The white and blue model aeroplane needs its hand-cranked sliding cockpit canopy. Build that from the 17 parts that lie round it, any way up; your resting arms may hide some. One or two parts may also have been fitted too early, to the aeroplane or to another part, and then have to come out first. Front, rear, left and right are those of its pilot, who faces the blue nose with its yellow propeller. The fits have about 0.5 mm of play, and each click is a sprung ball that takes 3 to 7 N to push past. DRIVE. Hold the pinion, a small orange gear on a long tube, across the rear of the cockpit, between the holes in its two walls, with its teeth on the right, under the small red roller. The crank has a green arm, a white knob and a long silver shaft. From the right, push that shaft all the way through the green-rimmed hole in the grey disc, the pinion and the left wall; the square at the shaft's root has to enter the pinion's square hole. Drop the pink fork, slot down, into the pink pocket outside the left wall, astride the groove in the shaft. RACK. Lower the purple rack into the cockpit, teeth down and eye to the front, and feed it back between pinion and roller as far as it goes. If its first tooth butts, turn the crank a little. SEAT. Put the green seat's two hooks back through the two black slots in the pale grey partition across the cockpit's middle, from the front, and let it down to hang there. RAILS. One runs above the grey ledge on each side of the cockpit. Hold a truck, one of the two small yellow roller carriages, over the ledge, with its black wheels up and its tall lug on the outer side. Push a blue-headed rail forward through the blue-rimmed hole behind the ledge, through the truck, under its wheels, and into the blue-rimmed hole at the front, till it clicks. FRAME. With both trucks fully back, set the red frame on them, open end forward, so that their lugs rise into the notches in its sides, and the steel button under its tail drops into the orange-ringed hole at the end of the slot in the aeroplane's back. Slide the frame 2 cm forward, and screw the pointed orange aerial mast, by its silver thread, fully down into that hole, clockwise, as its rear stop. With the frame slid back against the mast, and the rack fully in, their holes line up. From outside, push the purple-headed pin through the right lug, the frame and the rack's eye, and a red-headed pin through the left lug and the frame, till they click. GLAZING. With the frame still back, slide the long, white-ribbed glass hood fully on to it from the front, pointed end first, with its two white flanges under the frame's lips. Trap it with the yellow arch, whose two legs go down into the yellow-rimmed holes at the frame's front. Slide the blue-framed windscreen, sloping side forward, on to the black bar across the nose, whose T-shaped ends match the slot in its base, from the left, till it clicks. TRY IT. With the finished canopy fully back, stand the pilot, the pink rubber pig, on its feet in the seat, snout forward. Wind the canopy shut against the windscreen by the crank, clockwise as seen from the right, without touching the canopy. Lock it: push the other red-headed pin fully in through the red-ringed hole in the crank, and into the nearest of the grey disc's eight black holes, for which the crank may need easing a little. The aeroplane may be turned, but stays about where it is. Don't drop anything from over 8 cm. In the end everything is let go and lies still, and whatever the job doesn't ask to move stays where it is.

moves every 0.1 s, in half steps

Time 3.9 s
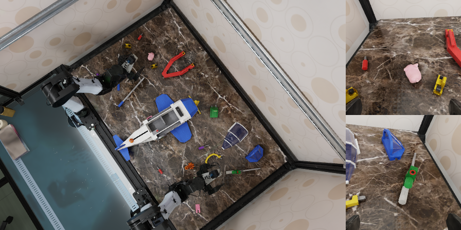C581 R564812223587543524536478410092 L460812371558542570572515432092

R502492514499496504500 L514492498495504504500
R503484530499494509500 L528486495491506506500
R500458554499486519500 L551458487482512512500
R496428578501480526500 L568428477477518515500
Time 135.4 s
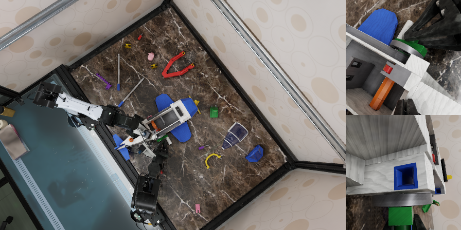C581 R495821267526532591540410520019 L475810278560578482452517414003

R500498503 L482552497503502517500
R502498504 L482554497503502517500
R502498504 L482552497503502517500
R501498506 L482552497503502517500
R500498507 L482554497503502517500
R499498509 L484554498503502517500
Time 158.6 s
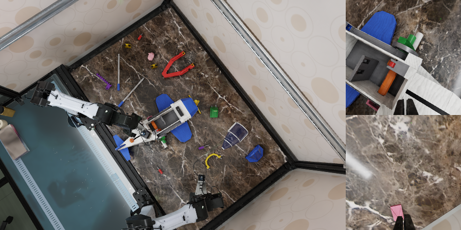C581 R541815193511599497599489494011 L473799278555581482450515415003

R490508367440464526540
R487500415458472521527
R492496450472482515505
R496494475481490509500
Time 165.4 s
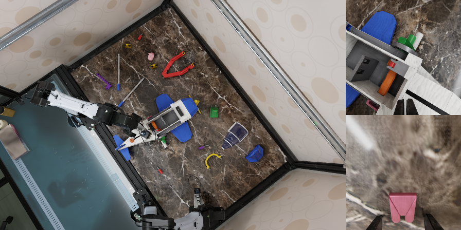C581 R539834174502598480600500508045 L473799278555581482450515415003

R502506501
R502508501
R502510501
R500500500
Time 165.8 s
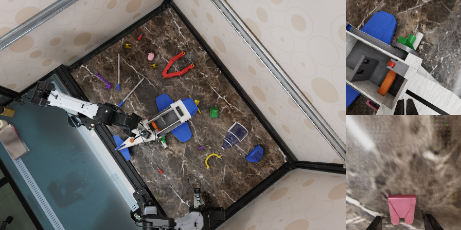C581 R539834174502598481600500508045 L473799278555581482450515415003

hold
R500498500
R500496500
R500494500
R499492502
R499490502
R500488503
R500486503
R500486503
R500488503500500500460
R503486502501500498460
R506486502500500497473
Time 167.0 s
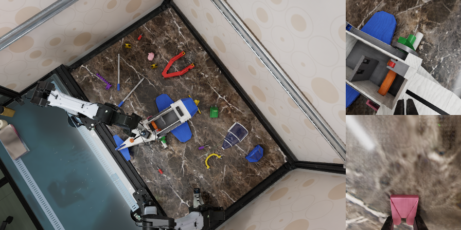C581 R539834174500598481600501508022 L473799278555581482450515415003

R506486502500500497479
R507486500500500497479
R506486502500500497479
R507486500
R507486500
R507486500
R507486500
R507486500
R509486501
R509488501
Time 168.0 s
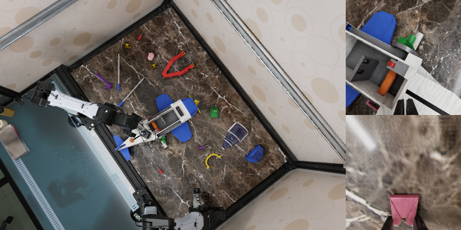C581 R539834174500598481600502508022 L473799278555581482450515415003

R509490501
R506492502
R506494502
R507494500
R507494500
R507494500
R507494500
R507494500
R507494500
R506494502
R507494500
R504494501
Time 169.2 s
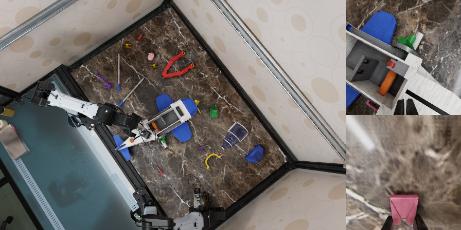C581 R539833174501598481600501508022 L473799278555581482450515415003

R503496500
R503496500
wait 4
R503488500 L500498500500500500506
R502478501 L497496500500500500506
R500454500 L496492502500500500518
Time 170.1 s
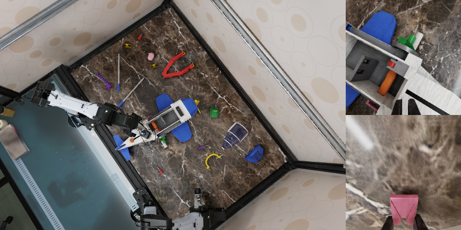C581 R540831174502598481600500508022 L473799278555581482450515415010

R497436500 L493488503500500500516
R507420525505498496490 L489486505502500501524
R514414549511494491490 L487484505502500501515
R526438595522486484490 L477490528490496507511
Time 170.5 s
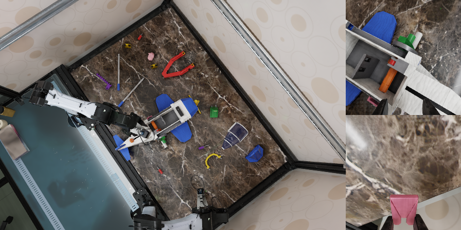C581 R544817178510598483599492511022 L472798278555581481450515415037

R533464629531482478490 L469498554476492513500
R532482651539478476490 L464510585457492511500
R538482660543480474490 L459528606444494509500
R537470664550480472490 L473488572459522488500
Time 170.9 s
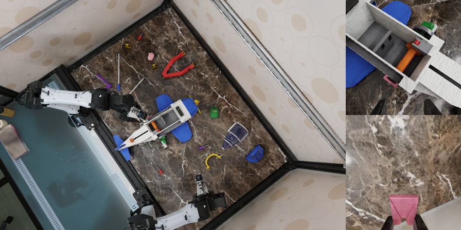C581 R547813199520598501595480523022 L467799295555579473461496408040

R531462670551478473490 L496432529480548463500
R518452670555478475490 L511380495505566442500
R509444673556476476490 L513356492520570431500
R494436670557474479490 L506352502530562428500
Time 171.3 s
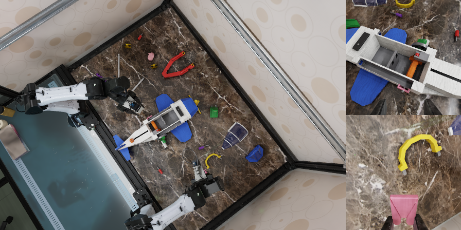C581 R547808224528593526589465530022 L469784299565563459441509420040

R485432669557472482490 L497364505536558430500
R468428664557470486490 L485374504541554433500
R458424662557470492490 L479378502545552434500
R445416655558468495490 L489400492541544443500
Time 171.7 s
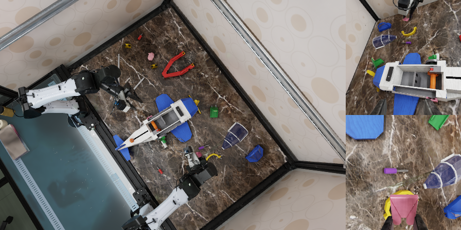C581 R540801247525583550581454536022 L469764302575548454434546441040

R434410650557466496490 L498422482536538450500
R423404642557464499490 L514464473522526469500
R413402635557464499490 L526488474513516482500
R401398624556462504490 L524494480507510487500
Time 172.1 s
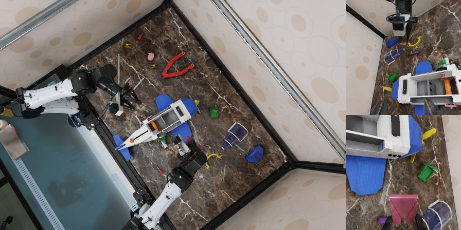C581 R527791266512570571574447540022 L470757298576541449436562455040

R393396615555460505490 L519500494503504495500
R383396601553458508490 L514506505
R378394592552456510490 L511510505
R383398574547458509490 L511510505
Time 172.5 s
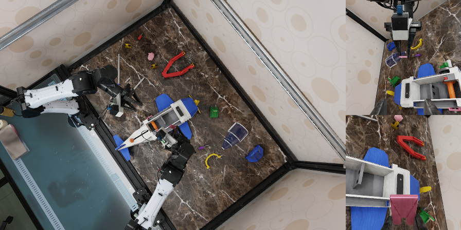C581 R508781280492555583568442545022 L471756297576540449437564456040

R392402561543462509490 L509510504
R417414544537470507490 L509510504
R437426536533478506490 L509510504
R465444524525486503490 L508510506
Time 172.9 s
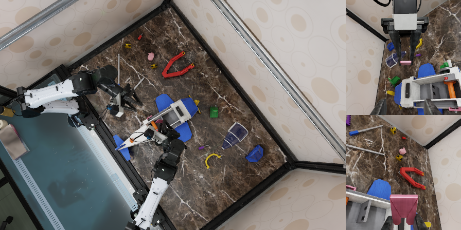C581 R495773285477544587564439548022 L471756297576540449437564456040

R482454519520492502490 L508510506
R491462516516496502490 L507508505
R492466514514496500490 L507506505
R493468513516496499490 L507506505
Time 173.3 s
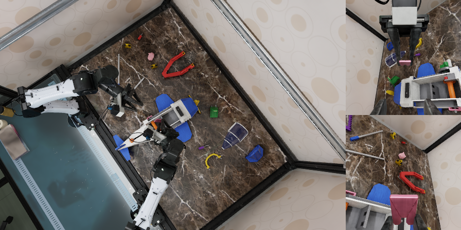C581 R494772285476542587564440547022 L471757297576541449436563456040

R493468513514496498490 L505504503
R493468513514496498490 L505502503
R493470513514498498490 L503502502
R493470513514498498490 L503502502
R495470514513498499490 L503502502
R496470512513498499490 L503502502
R496470512513498499490 L503502502
R496472512513498499490 L503502502
R496470512513498499490
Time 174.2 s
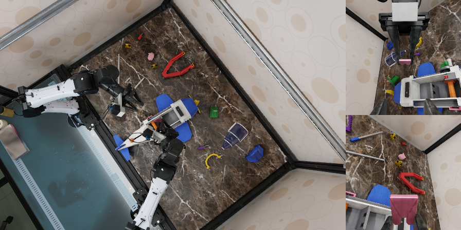C581 R494772286475542587564439547022 L472757298576541449436563456040

R496472512513498499490
R496472512514498498490
R496472512514498498490
R496470512514498498490
R496472512513498499490
R496472512513498499490
R496472512513498499490
R496472512513498499490
R496472512513498499490
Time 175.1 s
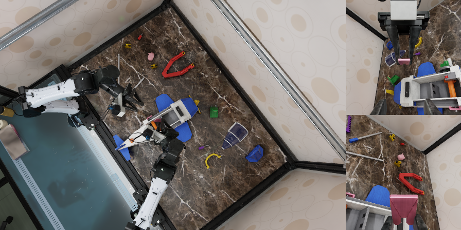C581 R494771286475541588564439546022 L472757298576541449436563456040

R497474510511496498490
R497480508510498497490
R498486506507498497490
R498494503
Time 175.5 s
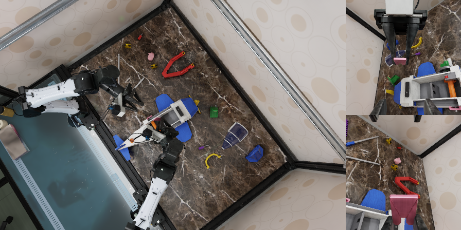C581 R494769287475538589563437545022 L472757298576541449436563456040

R499496502 L504502498
L509504494
L518508488
L526514481
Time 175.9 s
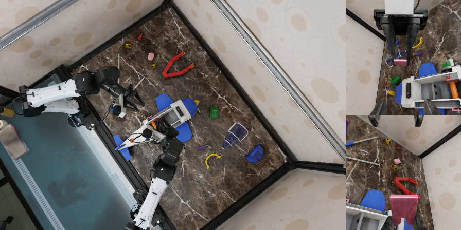C581 R494768287475537589563436544022 L473758297576541449437565458040

L528518481
L529520484497498500500
L523520489
L519516491
